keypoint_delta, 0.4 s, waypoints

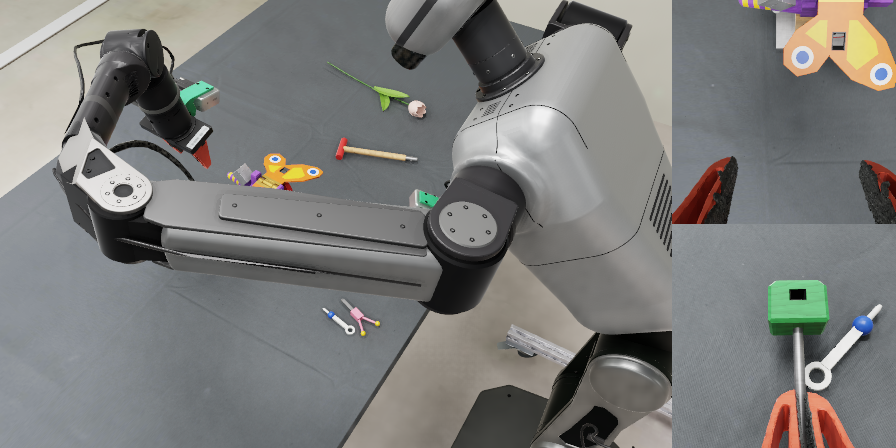R 139 944 813, -77 63 4, 5 0 100, 4. L -237 707 792, 13 96 24, 82 3 -57, 54. Camera 983, 0 74 67, 100 0 0

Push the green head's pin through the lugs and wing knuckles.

R488478500499500504498500495 L500500500504500497497500502
